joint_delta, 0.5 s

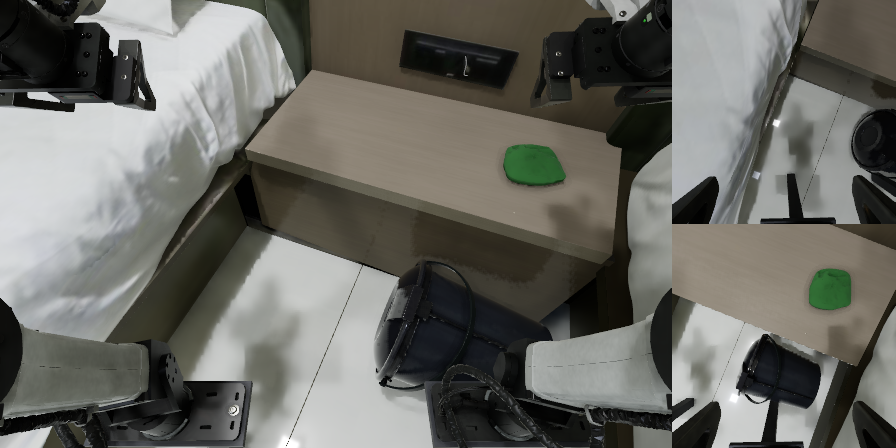R joints -14 77 98 -83 -5 -12, 277 -281 671, 48 -2 -88, -1 -100 2, 94. L joints 12 76 97 -83 7 10, 276 267 671, 48 -2 -88, -1 -100 1, 94. Camera -86 -2 914, 60 1 -80, 0 -100 -1

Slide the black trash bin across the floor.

R513483383555567474419
